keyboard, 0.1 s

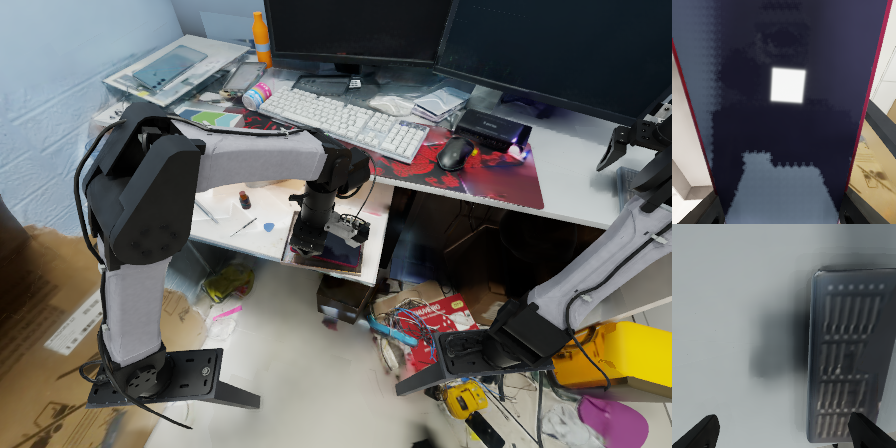R 600 368 409, 8 99 9, 86 -2 -50, 88. L -43 521 335, -15 99 2, -19 -1 -98, 73. Camera 578, 2 81 59, 100 -3 0

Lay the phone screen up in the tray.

R> d7 s2 x1 L> f1 x41
